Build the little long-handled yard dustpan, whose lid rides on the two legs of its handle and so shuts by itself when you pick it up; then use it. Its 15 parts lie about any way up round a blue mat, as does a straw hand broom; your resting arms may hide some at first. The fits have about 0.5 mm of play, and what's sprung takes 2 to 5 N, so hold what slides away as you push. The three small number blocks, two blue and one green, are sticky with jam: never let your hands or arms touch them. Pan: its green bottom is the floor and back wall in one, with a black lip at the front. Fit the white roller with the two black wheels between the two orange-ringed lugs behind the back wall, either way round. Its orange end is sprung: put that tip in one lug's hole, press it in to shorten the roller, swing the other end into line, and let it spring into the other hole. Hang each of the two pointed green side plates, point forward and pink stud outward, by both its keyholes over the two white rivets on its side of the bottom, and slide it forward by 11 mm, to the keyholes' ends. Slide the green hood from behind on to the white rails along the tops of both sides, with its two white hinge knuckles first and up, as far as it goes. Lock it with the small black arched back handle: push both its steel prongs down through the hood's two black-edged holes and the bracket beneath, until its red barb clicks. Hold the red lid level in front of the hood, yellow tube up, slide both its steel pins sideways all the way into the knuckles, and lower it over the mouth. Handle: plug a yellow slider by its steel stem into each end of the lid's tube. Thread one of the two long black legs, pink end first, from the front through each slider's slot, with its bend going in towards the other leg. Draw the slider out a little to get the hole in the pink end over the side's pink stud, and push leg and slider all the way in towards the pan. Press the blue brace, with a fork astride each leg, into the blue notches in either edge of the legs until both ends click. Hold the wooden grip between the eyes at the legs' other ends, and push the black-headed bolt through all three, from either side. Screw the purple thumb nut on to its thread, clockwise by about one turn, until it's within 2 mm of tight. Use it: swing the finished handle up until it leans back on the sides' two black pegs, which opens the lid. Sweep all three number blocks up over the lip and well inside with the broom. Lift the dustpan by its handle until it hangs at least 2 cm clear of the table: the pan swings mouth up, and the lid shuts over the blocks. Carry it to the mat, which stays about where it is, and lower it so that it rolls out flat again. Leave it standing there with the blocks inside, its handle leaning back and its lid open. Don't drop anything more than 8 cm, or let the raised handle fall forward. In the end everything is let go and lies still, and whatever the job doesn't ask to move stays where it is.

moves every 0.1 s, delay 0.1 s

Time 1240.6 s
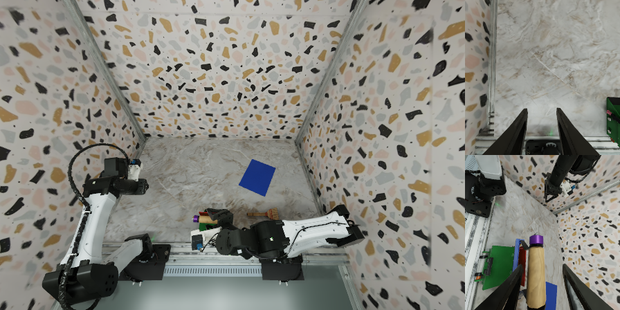C550 R481653297431545556507427567059 L400676344502585552600495503043

R498516499499499497500
R498515499
R498513499
R498511499
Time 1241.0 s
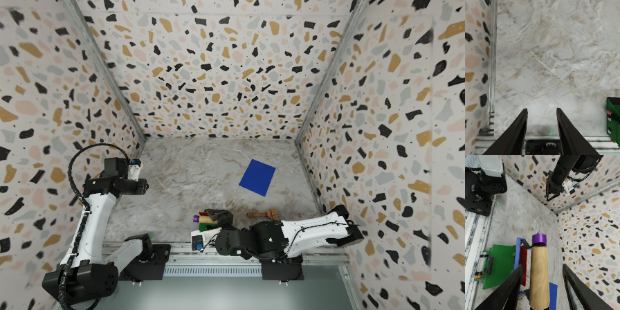C550 R481655297432546556506426567059 L400676344502585552600495503043

R498510499
R498510499
R499510499
R499510499
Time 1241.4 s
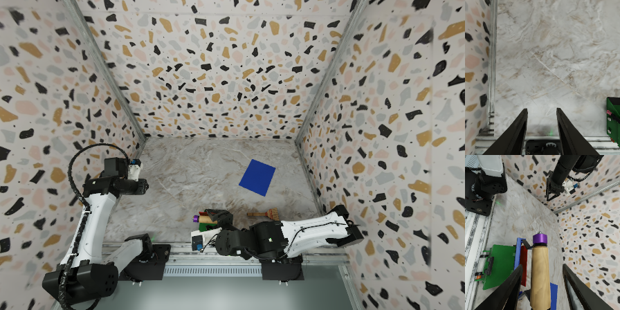C550 R481656297432546556506426567059 L400676344502585552600495503043

R499510499
R499509499
R498509499
R498509499
R499509499
R499509499
R499509499
R499509499
R498509499
R498508499
R498505499
R499504499
R499504499
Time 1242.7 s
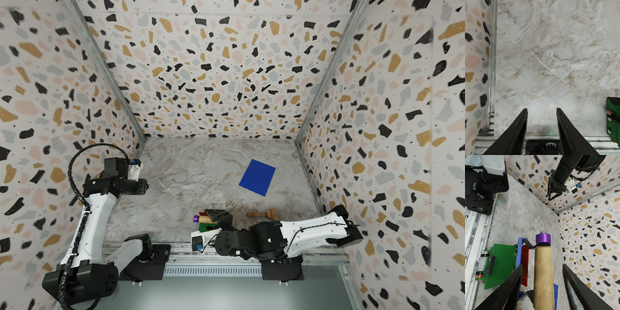C550 R481657296432547556505427568059 L400676344502585552600495503043

R499504500
R499504499
R499504499
R499504500
R499504499
R499504499
R499504499
R499504500
R499502500499499500460
R499500500499499500460
R499499499499499500460
R500501498499499499475
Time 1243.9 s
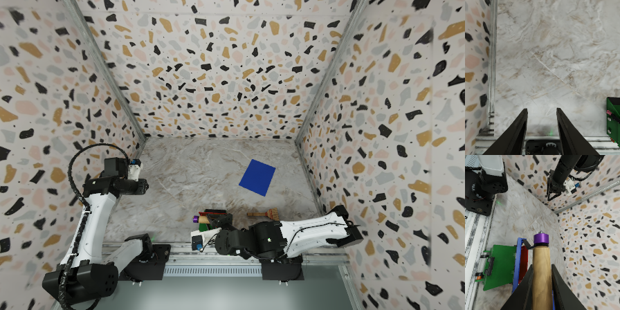C550 R481656297431546556506427568025 L400676344502585552600495503043

R500501498499499499476
R500501498499499499476
R500501498
R500501498
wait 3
R500499503497499499490
R500496508496500499490
R501494516492499499490
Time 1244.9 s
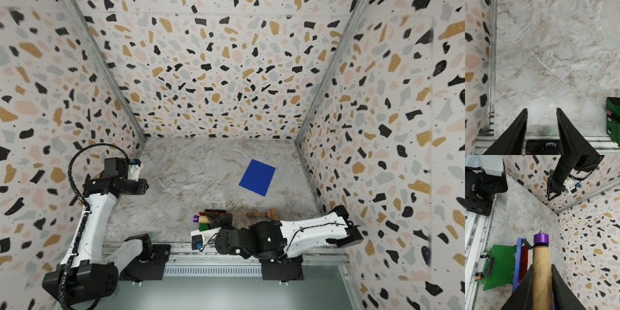C550 R481656297432547556506428569025 L400676344502585552600495503043

R501494519490499499490
R502493524488498499490
R502493523488497499490
R501495517491497499490
